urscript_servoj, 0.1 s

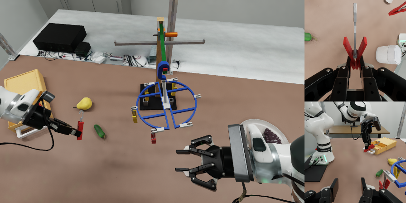R joints 20 -26 22 -152 102 128 -121, 284 -71 362, -2 93 -37, 100 2 0, 46. L joints -31 -24 20 -157 -52 131 52, 365 314 246, 0 -71 -70, -45 -63 64, 18. Camera 147 -15 839, 56 9 -82, 15 -99 0
servoj([0.3408, -0.4614, 0.3912, -2.6492, 1.7794, 2.2369, -2.1070]) # right
rq_move(121) # right
servoj([-0.5373, -0.4130, 0.3469, -2.7390, -0.9062, 2.2938, 0.9024]) # left
rq_move(204) # left

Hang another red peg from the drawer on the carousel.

rq_move(122) # right
servoj([-0.6672, -0.4684, 0.3085, -2.7775, -1.1002, 2.3867, 1.1378]) # left
rq_move(255) # left
